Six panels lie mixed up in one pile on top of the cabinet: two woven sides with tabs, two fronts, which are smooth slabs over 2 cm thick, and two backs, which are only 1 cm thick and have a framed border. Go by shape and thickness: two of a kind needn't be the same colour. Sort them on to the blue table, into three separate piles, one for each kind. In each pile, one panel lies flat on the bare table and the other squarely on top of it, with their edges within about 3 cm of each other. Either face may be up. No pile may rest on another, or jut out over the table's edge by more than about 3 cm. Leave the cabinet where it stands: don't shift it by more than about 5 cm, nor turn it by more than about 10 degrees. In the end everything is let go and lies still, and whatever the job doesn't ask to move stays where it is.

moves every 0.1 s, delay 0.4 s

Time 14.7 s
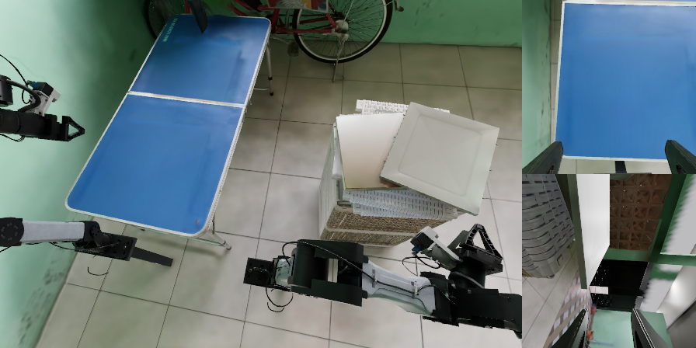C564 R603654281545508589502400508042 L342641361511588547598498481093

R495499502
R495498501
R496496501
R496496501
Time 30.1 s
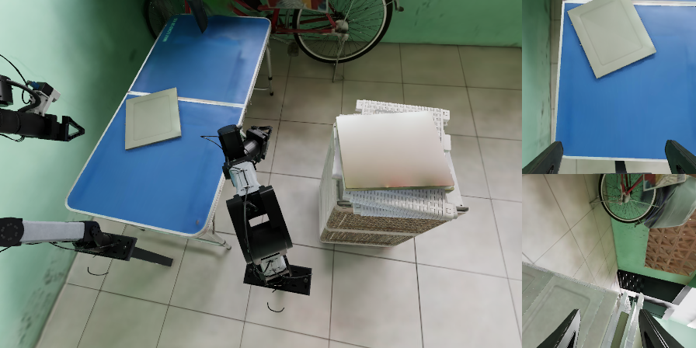C564 R494677369558538572523408531056 L341642361511588547598498481093

R554484428506528490500
R550484425506528490500
R546487437504524491500
R543489450504520492500
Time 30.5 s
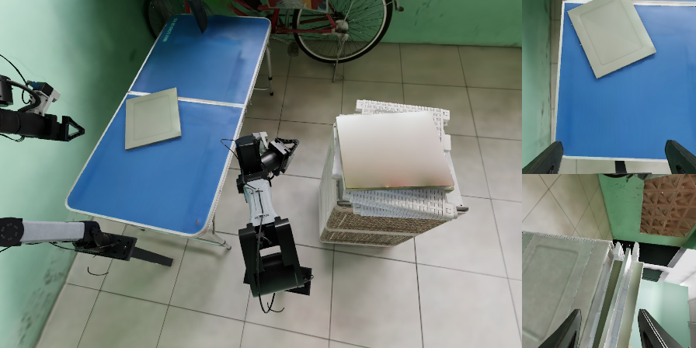C564 R514672349577530556523405520053 L341642361511588547598498481093

R538501475499512494500
R533511492493506496500
R519510500491501498500
R506506502493498499500
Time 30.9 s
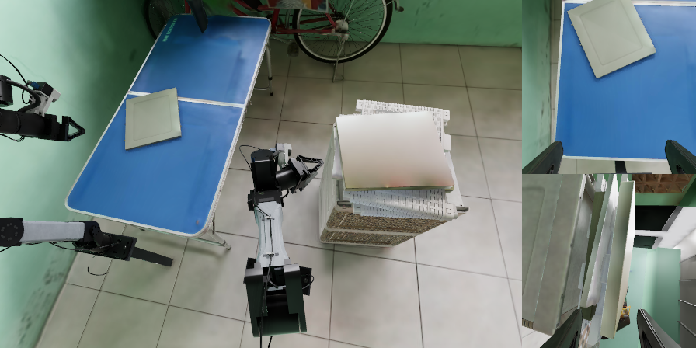C564 R529666330591520537520402506053 L341642361511588547598498481093

R500502501497498499500
hold
hold
R501501498
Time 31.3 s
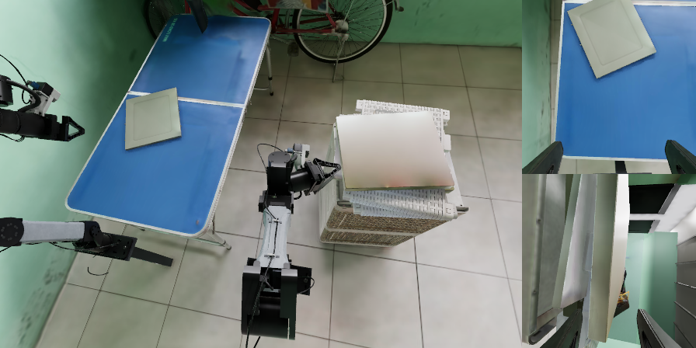C564 R537666329593518532517402506053 L341642361511588547598498481093

R501501498
R501502498
R501502498
R501502498
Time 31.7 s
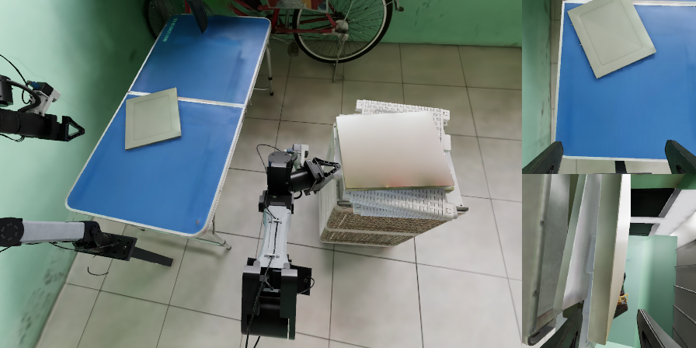C564 R537666329593518533517402507053 L341642361511588547598498481093

R501502498
R501502498
R501503498
R501503498
R500502498
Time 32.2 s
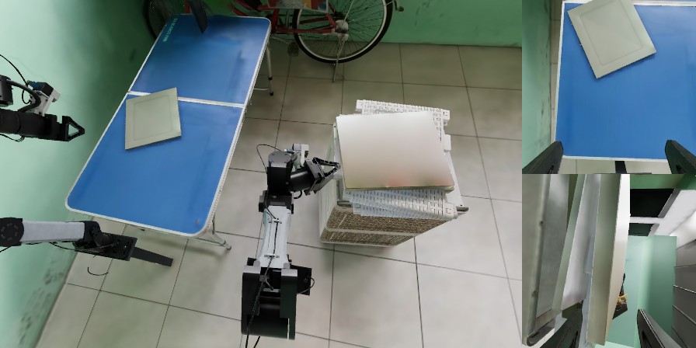C564 R537666329593518533517402507053 L341642361511588547598498481093

R500502498
R500502498
R507511499497500500500
R513520499495500500500
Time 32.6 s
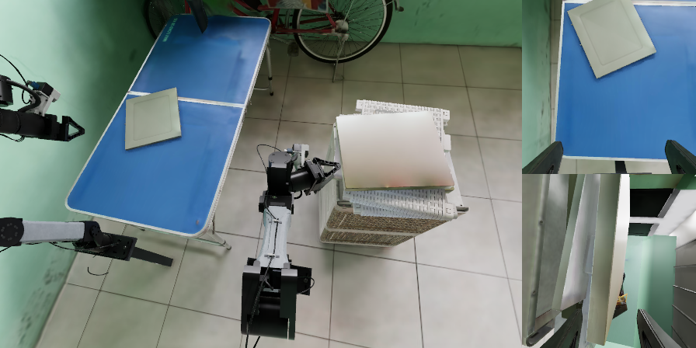C564 R537666329593518533517402507053 L341642361511588547598498481093

R520513506496500500500
R522502514498498500500
R524496516
R524494517500497500500
R513496513499497500500
R503498508499497500500
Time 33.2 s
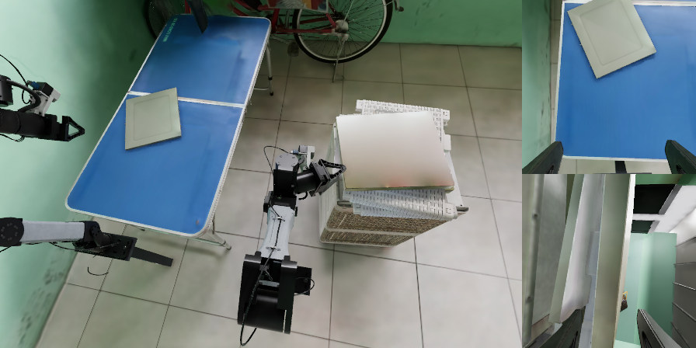C564 R543669329594518530517402507053 L341642361511588547598498481093

R499498506500497500460
R499497505500498500460
R499497504500499500469
R499504502497499501473
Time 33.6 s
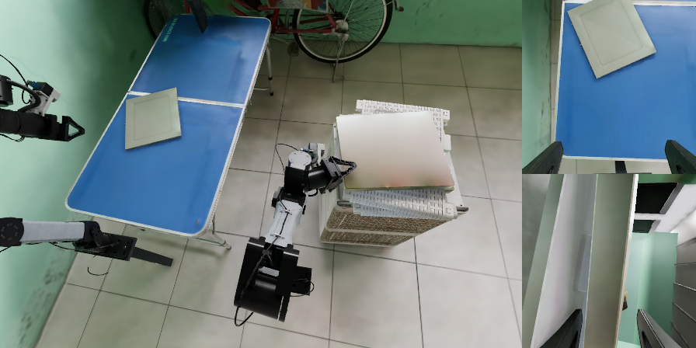C564 R549669331594518530517402508042 L341642361511588547598498481093

R499504502497499501473
R499504502497499501473
R498484502501499495490
R497464501504499489490
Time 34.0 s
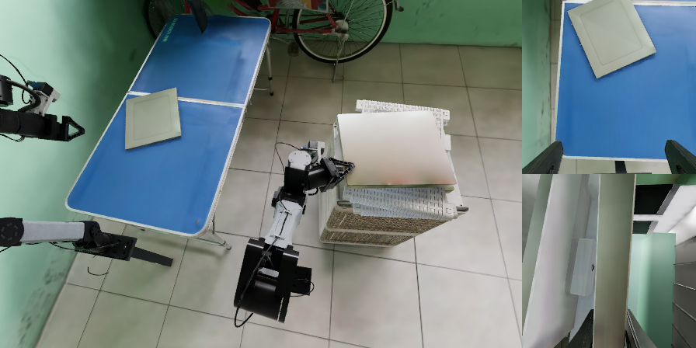C564 R549667331593516531516401505027 L341642361511588547598498481093

R497455500504500486490
R497457498501500486477
R498473499499500491477
R499489500497500495478
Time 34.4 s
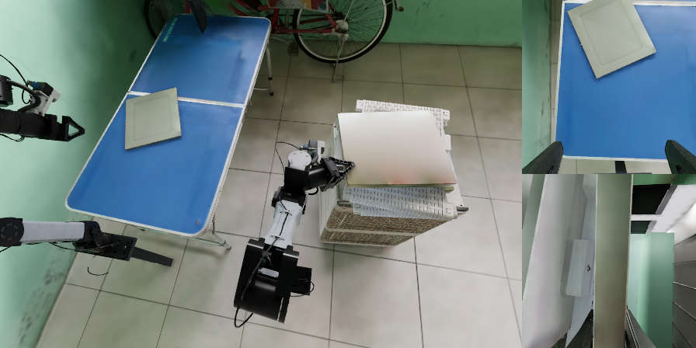C564 R549661332594509532510400500023 L341642361511588547598498481093

R500495500
R499495500
R499495501
R499495501
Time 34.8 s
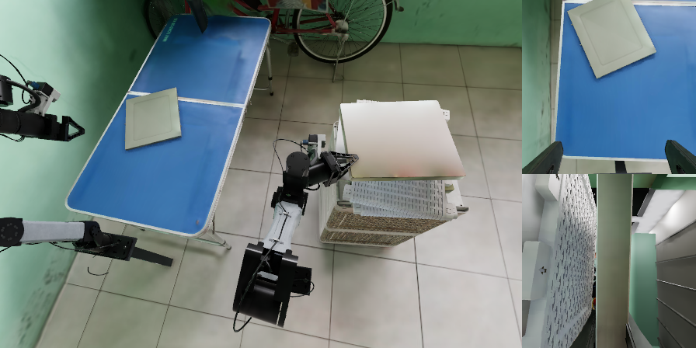C564 R549656332594502533501400503023 L341642361511588547598498481093

R499495500
R499495500503501500490
R499495500503501500490
R500495500503501500490
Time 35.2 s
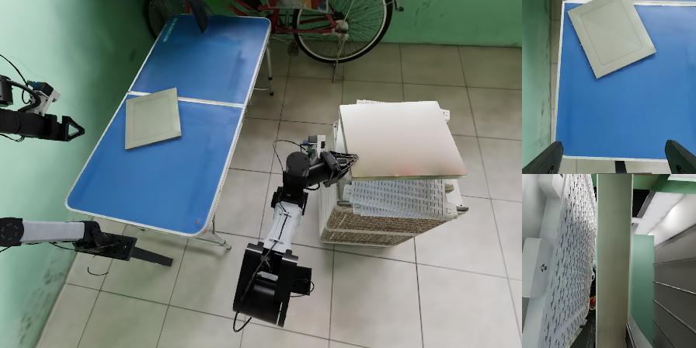C564 R549656332594502533501400505023 L341642361511588547598498481093

R500494500504501499490
R500494500504501499490
R499495500503501500490
R499496500
R500496500
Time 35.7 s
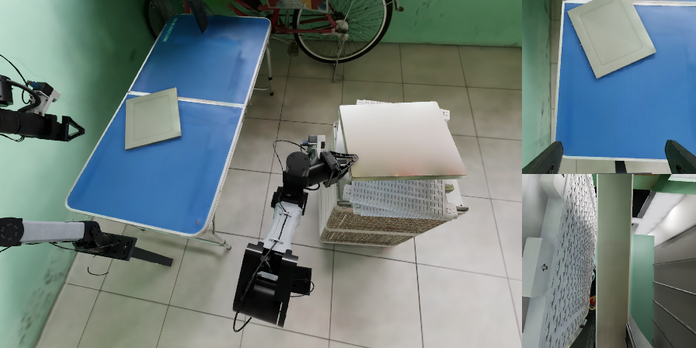C564 R549656332594503533501400505023 L341642361511588547598498481093

R499493500504501499490
R499493500504501499490
R493491520505495499490
R487490540505489499490
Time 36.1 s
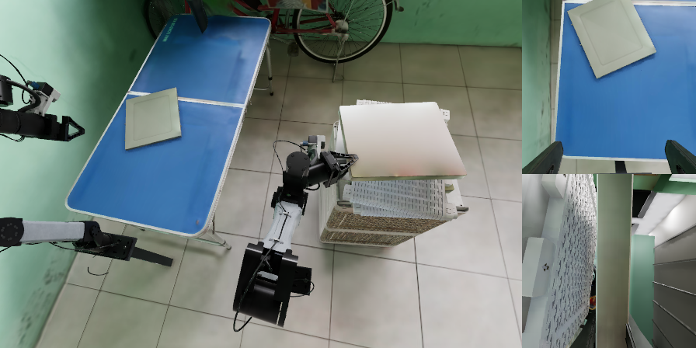C564 R549656332594503533501400506023 L341642361511588547598498481093

R476489563505482500490
R468483576506477499490
R460481582508474500490
R455483582507473500490
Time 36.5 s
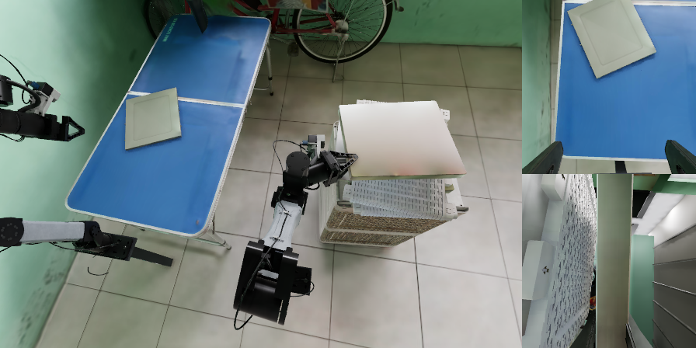C564 R548658336593503535501400507023 L341642361511588547598498481093

R449486579507473500490
R445487577508473501490
R441492573507474502490
R438496570506474502490
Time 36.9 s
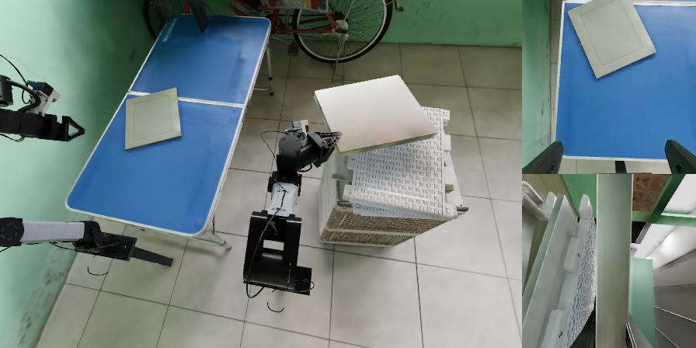C564 R538658359582505557500400508023 L341642361511588547598498481093

R434501565506475503490
R432504562506475503490
R429509557506475504490
R428512553505476504490
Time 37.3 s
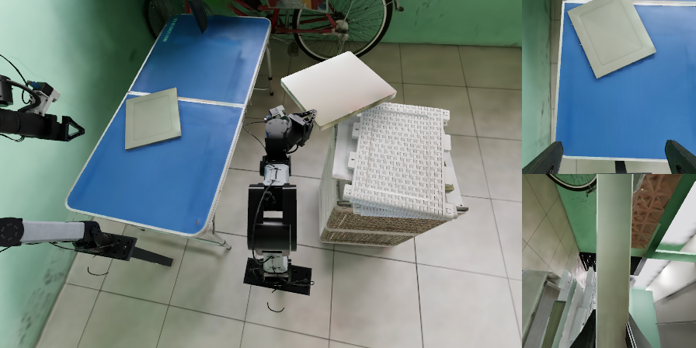C564 R519663385562506578499400509023 L341642361511588547598498481093

R426515548504476505490
R425516545504477505490
R423516541504477505490
R421517539504477505490
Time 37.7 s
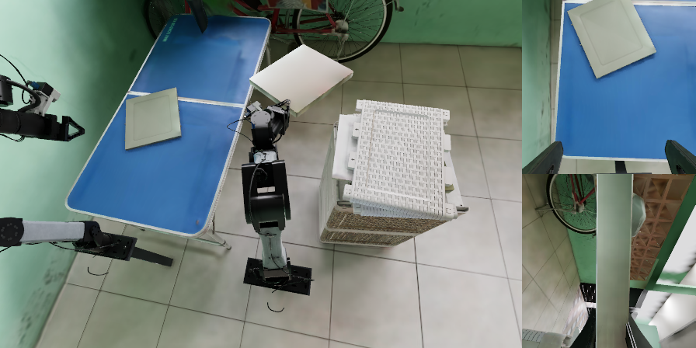C564 R498673403540510591499401511023 L341642361511588547598498481093

R419518534503477505490
R418520531503478505490
R417519526502478504490
R417519523502478504490
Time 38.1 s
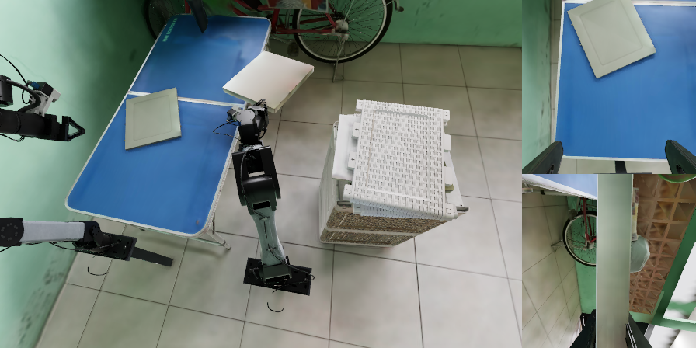C564 R476685415518514597498401514023 L341642361511588547598498481093

R432516517503482504490
R446513513504486504490
R466516508504491504490
R478525504503494503490
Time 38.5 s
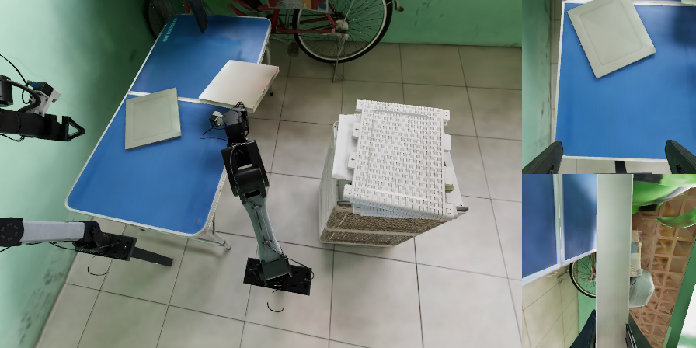C564 R454696422499517599496402517023 L341642361511588547598498481093

R485530501501496502490
R487533499499497501490
R489521500496497500514
R490511501494498500506
